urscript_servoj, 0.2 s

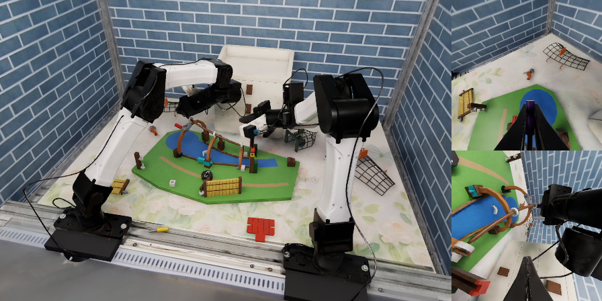R joints 19 104 57 16 -52 -109, 386 -41 160, 27 91 -32, 19 27 94, 0. L joints -36 136 123 -95 -53 -102, 409 177 158, 32 75 -58, 87 -47 -14, 12. Camera -467 -153 704, 77 15 -62, 20 -98 0
servoj([0.3256, 1.8094, 0.9999, 0.2789, -0.9004, -1.9041]) # right
rq_move(255) # right
servoj([-0.6327, 2.3695, 2.1553, -1.6641, -0.9176, -1.7795]) # left
rq_move(221) # left

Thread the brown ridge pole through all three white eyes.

servoj([-0.6499, 2.3652, 2.1502, -1.6563, -0.8442, -1.7862]) # left
rq_move(255) # left
